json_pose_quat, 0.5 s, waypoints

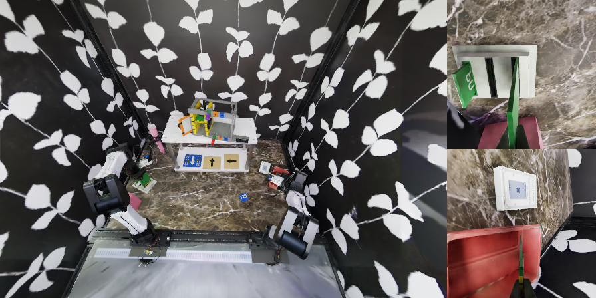R 328 -414 103, 76 0 -65, 62 -30 73, 3. L 291 426 115, 0 0 -100, -41 -91 0, 3. Camera -125 -57 908, 64 0 -77, 2 -100 2
{"right": {"position": [0.328, -0.414, 0.103], "rotation": [0.251, 0.730, 0.538, 0.338], "gripper": 0.003}, "left": {"position": [0.291, 0.426, 0.115], "rotation": [0.001, 0.978, -0.207, 0.001], "gripper": 0.003}}

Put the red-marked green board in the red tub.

{"right": {"position": [0.333, -0.417, 0.072], "rotation": [0.261, 0.725, 0.539, 0.341], "gripper": 0.000}, "left": {"position": [0.291, 0.426, 0.107], "rotation": [0.001, 0.978, -0.210, -0.001], "gripper": 0.000}}
